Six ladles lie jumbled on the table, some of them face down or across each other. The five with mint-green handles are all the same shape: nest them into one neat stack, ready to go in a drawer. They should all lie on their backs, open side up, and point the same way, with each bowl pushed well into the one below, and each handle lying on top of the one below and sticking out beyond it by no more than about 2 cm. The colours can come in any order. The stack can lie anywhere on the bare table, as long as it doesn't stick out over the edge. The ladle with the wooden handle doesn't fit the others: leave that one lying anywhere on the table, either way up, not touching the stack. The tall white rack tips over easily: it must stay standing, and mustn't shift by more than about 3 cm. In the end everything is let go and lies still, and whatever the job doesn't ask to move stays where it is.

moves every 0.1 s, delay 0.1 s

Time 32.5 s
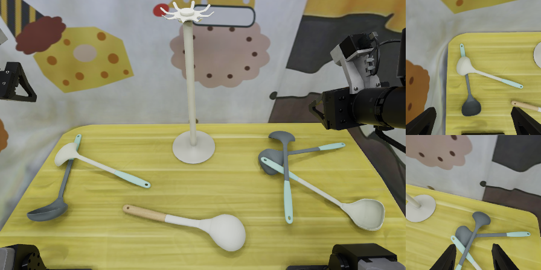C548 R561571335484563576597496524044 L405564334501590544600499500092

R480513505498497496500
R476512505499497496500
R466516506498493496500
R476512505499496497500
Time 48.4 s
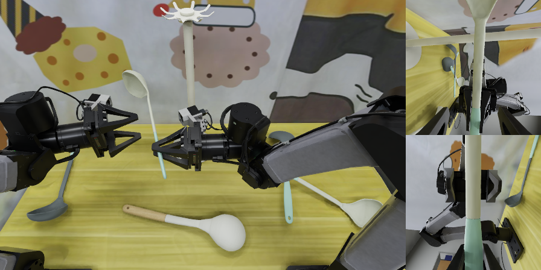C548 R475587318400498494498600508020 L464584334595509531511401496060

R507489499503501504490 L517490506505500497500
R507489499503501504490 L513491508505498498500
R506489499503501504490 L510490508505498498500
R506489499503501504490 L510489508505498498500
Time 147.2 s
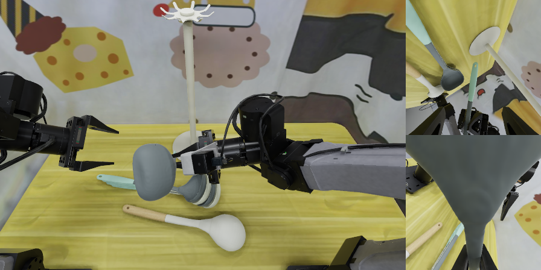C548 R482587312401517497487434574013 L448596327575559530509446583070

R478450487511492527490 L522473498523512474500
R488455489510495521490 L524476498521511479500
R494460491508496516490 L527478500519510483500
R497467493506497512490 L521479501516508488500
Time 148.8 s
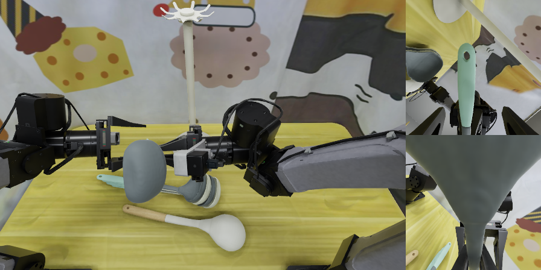C548 R475579310400496491497426567013 L466593329592529527501429571070

R497481495503499506490 L501497501506500499500
R497481495503499506490 L501497501506500499500
R497481496503499506490 L501497500506500499500
R497481496503499506490 L501497500506500499500
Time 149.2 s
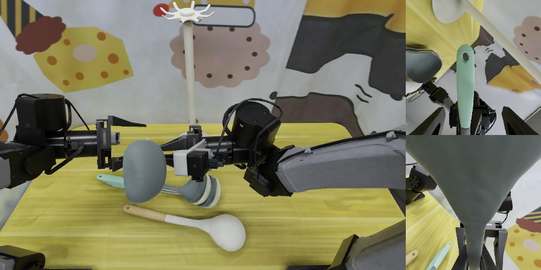C548 R475579310400496491497426567013 L466593329592529528501429571070

R498482497503499506490 L501497500506500499500
R498482498502499506490 L501497500506500499500
R498483498502499505490 L501497500506500499500
R498484498502499505490 L501496501506500499500
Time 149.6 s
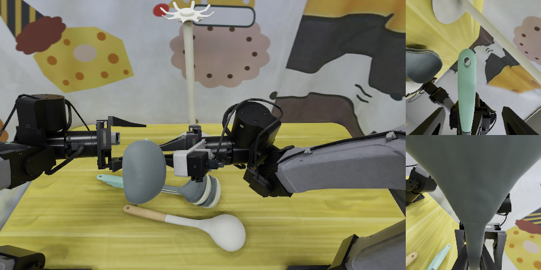C548 R475578309401495490497426567013 L466593329592529528501429570070

R498484498502500505490 L502494501505500499500
R498484498502500505490 L502494501504500499500
R498484498502500505490 L501495500503500499500
R498484498503500505490 L500496500
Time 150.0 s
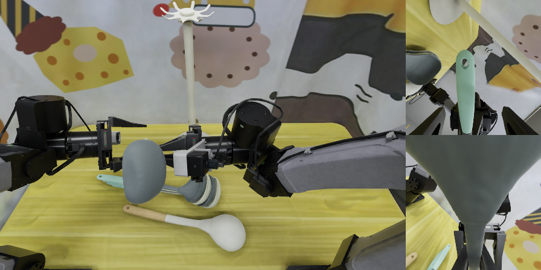C548 R475578309401495490497426567013 L467593329592528529500427569070

R498484498503500505490 L500496500
R499485499502500504490 L500496500
R499486499502500504490 L500496500
R499487500502500504490 L500496500
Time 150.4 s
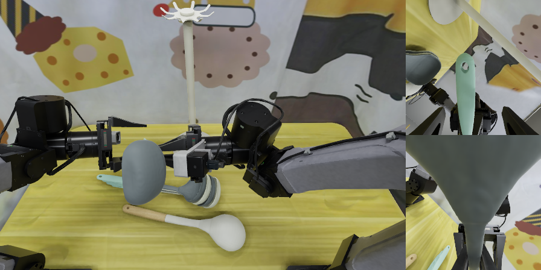C548 R475578309401494490497426567013 L467593329592527529500427568070

R499487500502500504490 L500496500
R499487500502500504490 L500496500
R499487500502500504490 L500497500
R499488500502500504490 L500497499
R499488500502500503490 L500498499
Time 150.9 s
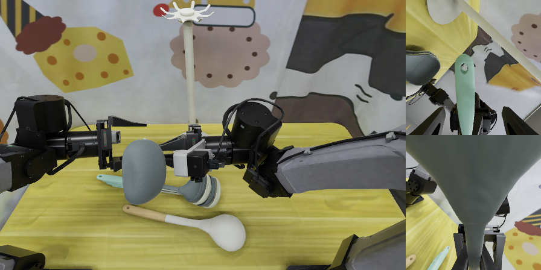C548 R475577309401494490498426567013 L467593329592527529500427568070

R499488500502500503490 L500498499
R499489500502500503490 L500497499
R499489500502500503490 L500497499
R500495500501500502490 L504502498501500500488
R500500500500500500490 L507507496500500500488
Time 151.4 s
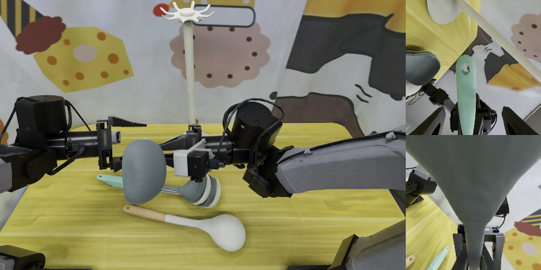C548 R475577309401494490498426567013 L467593329592527529500426568067

L507507497500500500479
L504503500500499500485
L501499503501499500493
L500500502
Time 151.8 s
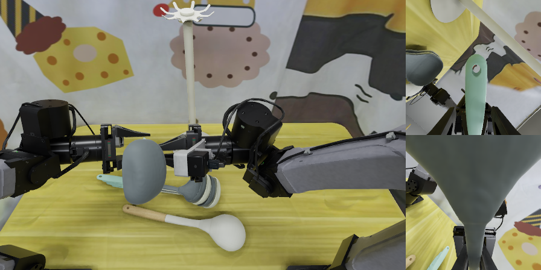C548 R475577309401494490498426567013 L468595328592527529500427568044

hold
hold
L500501502500500500460
L500501501500500500460
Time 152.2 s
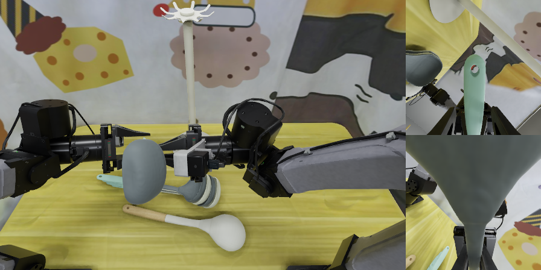C548 R475577309401494490498426567013 L468595328592527529500426568033

L500501501500500500477
L500501501500500500481
L500501501500500500481
L500501501500500500481
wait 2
R500500500500500500537
R500500500500500500537
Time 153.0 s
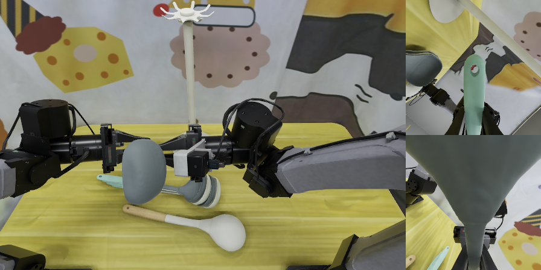C548 R475577309401494490498426567017 L468595328592527529500426568019

R500500500500500500528
hold
hold
hold
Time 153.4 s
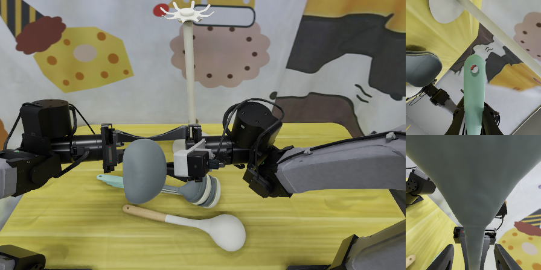C548 R475577309401494490498426567049 L469595328592527529500426568019

hold
R507500501
R513501502
R524502503 L497499499
R535501504 L494499498
R539497508500504500500 L489498497499499501490
R538495511500506499500 L485498495498499502490
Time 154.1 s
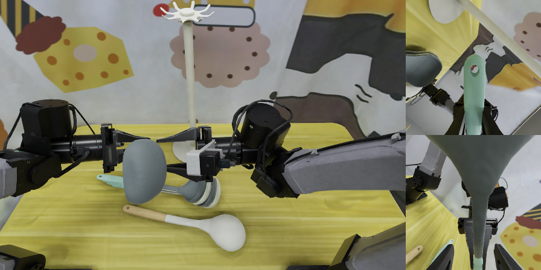C548 R481580311400496491497427568049 L468595329592527529500426568019

R533498517497511495500 L483502496496498507490
R530506524493515491500 L484506496494497511490
R529513528491518488500 L485509498491496516490
R529519532490521486500 L483511500491494520490
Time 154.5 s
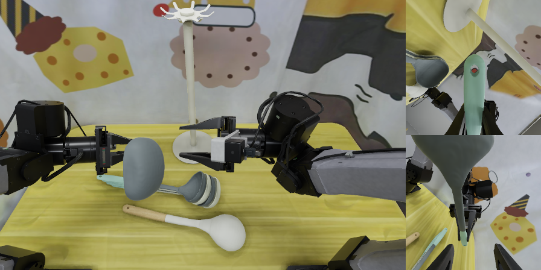C548 R491577316400497501503427569049 L464597328589535531502430572019

R530521536489523484500 L479513500489493522490
R531518537490524484500 L477516498488493524490
R532513538491525484500 L475518496486493525490
R534511537492525484500 L473519496485493525490
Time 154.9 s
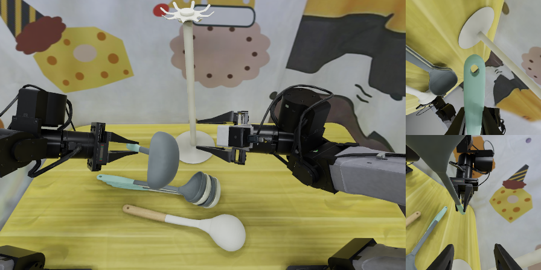C548 R499581325403511520508434575049 L459600330578554533510437577019

R535510536492525483500 L472521494484493526490
R537511535492525483500 L472520493484494526490
R539509533493524483500 L471518492484494526490
R540508530493524483500 L470516491484495525490
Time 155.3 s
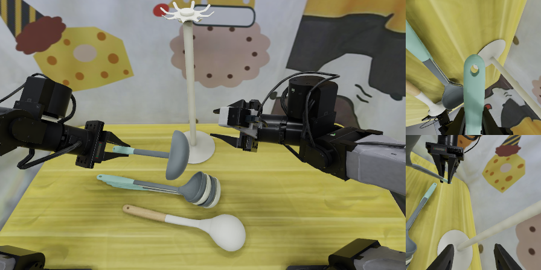C548 R508583335412527540516439577049 L451605331560574531516451586019

R536506524495520485500 L470515490483495525490
R531503519496517487500 L470514488483496526490
R523501512498511491500 L470513488483496526490
R516498507500507494500 L469512487483496526490
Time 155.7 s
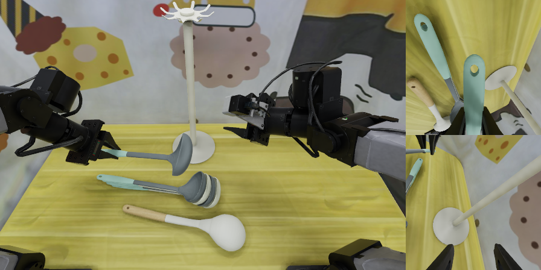C548 R516586342424541551522442579049 L444609331539589524519467592019

R512496505502505496500 L467511487483496526490
R509494504503504497500 L467510486483495526490
R508492504503503498500 L468510485483495526490
R507491504504503498500 L469510485483495525490
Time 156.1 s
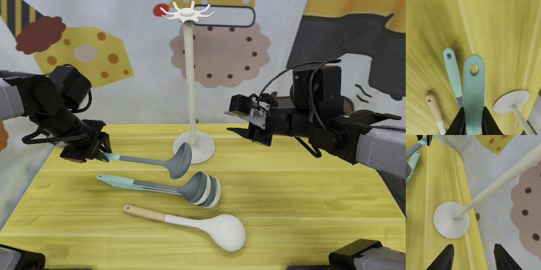C548 R517588343427544553523443579049 L436612332518597514522483596019

R507491504504502498500 L477513485486495520490
R507490504504502498500 L484513485489496515490
R507490504504502498500 L491512485491497511490
R507490504504502499500 L493512485491497509490
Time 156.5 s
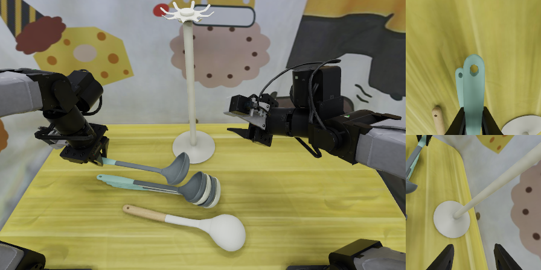C548 R518588342428545553523443579049 L432616331502600506520494598019

R506489504504502499500 L494513484492498507490
R506489504504502499500 L495513485493498505490
R506489504504502499500 L496512486494498504490
R506489504504502499500 L498511488495499504490
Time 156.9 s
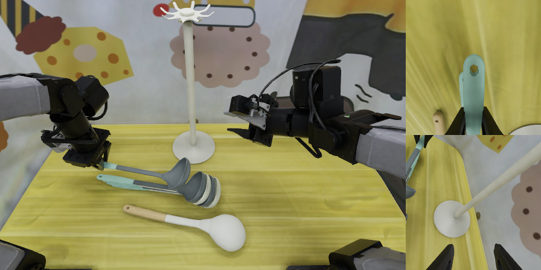C548 R518588342428545552523443579049 L431620330499600503519497598019

R506489504504502499500 L498510489495499504490
R505490503504502499500 L498508489494499504490
R504492502503502499500 L496506489494499504490
R502496501 L495504489495499504490
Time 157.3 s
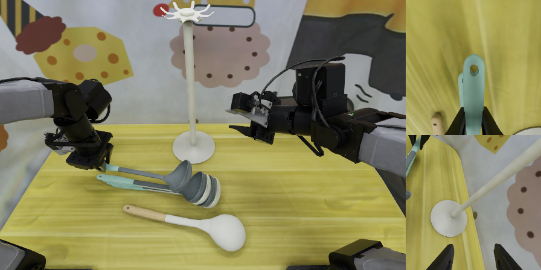C548 R519586343428544554523441578049 L432622330498600503519497598019

R502499501 L495503489495499504490
L495503488495499504490
L495503488494499504490
L495503488494499504490
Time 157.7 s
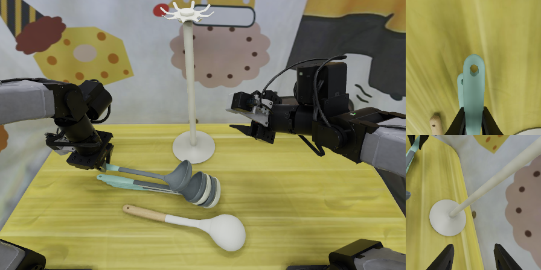C548 R519585343429544555524441577049 L432622330498600503519497598019

L495502488494499504490
L495502488494499504490
L495502488494499504490
L495502488494499503490
L495502488494499504490
L496502488494499503490
L496502488495499503490
L496502488495500503490
L496502488495500503490
L496502488495500503490
L496502488495500503490
L496502488494500503490
L495502488495499503490
L495502489495499503490
L496501489495499502490
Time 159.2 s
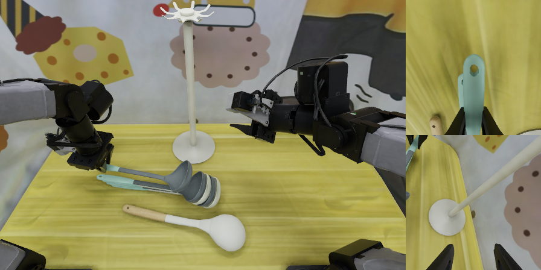C548 R519585343429544556524440577049 L432622330497600503519497598019

L496501489495500502490
L496501489495500502490
L496501489495500502490
L499503489495499502490
L501504488495499503490
L505506489495498503490
L506508489496498503490
L505508490496497502490
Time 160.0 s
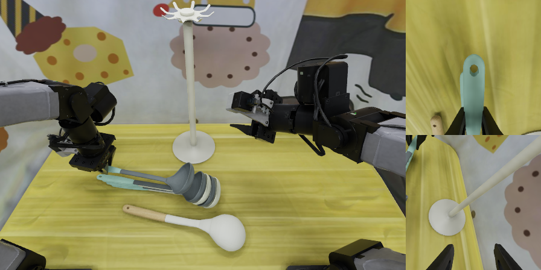C548 R519585343429544556524440577049 L434623329496600502519499598019

L504507492497497502490
L505506495498498502490
L506507496
L504506497
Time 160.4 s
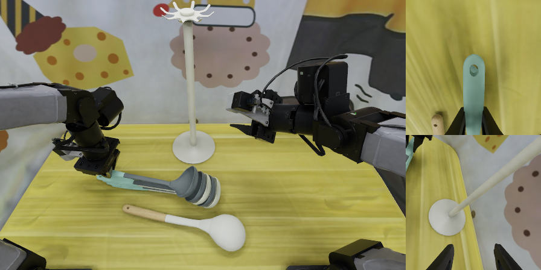C548 R519585343429544556524440577049 L436625327495600499518501598019

L503505498
L502504499
L502504499
L501503500
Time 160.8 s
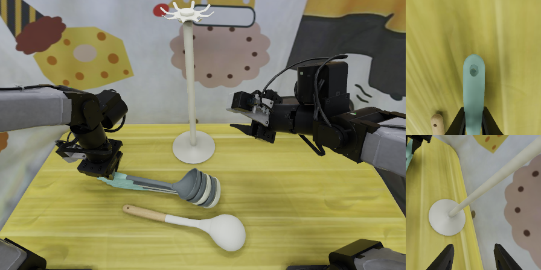C548 R519585343429544556524440577049 L437626326495600499518502598019

L500503500
L500502500
hold
hold
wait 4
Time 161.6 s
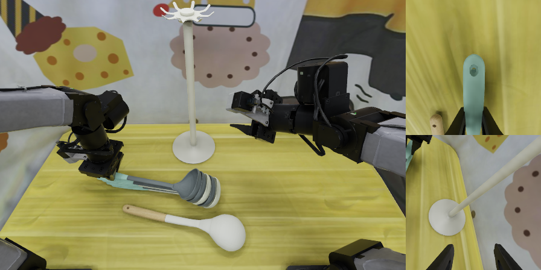C548 R519585343429544556524440577049 L437626326494600499517502599019

hold
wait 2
L499500500500500500525
L500500500500500500525
L500500500500500500521
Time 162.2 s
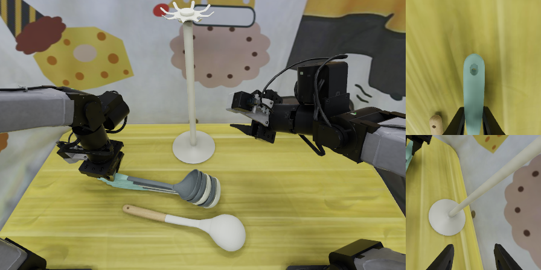C548 R519585343429544556524440577049 L437626326494600499517502599032

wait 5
L500493500
L500486500
L500472500
L500459500
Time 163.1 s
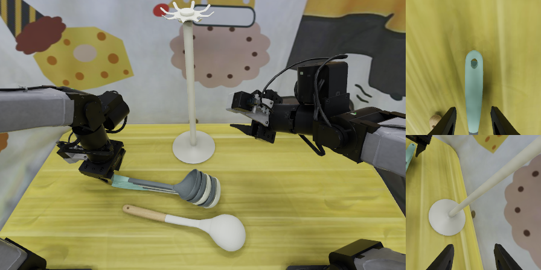C548 R519585343429544556524440577049 L437626326494600498517503599043

L499448496502500499500
L496443489503500498500
L491439473507500495500
L488438462511500493500
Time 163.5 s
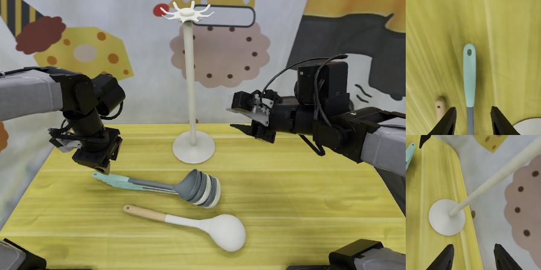C548 R519585343429544556524440577049 L438614327495600502517499599043

L487448459511500492500
L488462459509500493500
L492483470502500496500
L497494481
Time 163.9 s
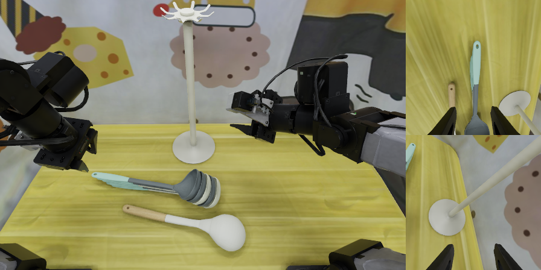C548 R519585343429544556524440577049 L434598318502598518516482597043

L500498489498501498500
L501498492
L501498493
L502497493
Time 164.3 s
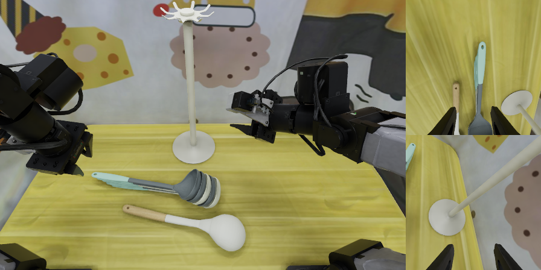C548 R519585343429544556524440577049 L433597316502598517515483597043

L502497493
L502497493
L501497493
L501497493
L501497494
L501497495
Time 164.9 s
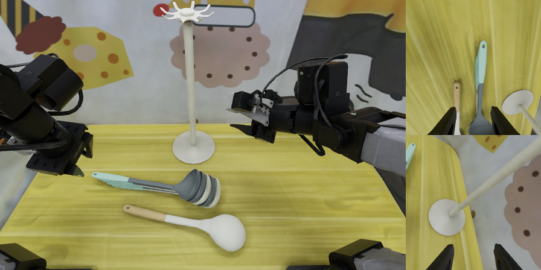C548 R519585343429544556524440577049 L434597315502599517516483597043

L501497495
L500497496
L500498497
L500498497
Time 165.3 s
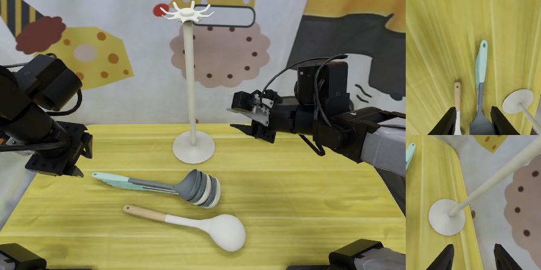C548 R519585343429544556524440577049 L434597315503599517516483597043

L500498497
L500498497
L500498497
L500498498
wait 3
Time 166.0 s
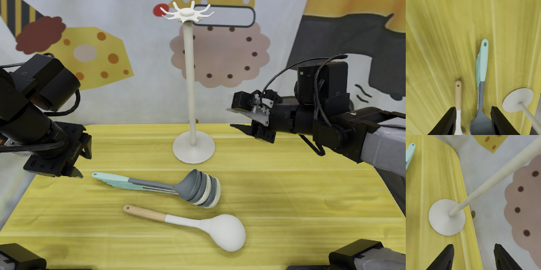C548 R519585343429544556524440577049 L434597314504599517516483597043

hold
hold
hold
hold
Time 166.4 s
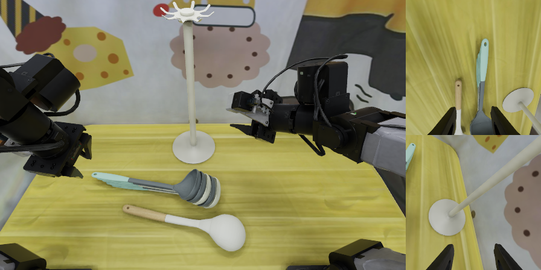C548 R519585343429544556524440577049 L434597314504599517516483597043

hold
hold
hold
hold
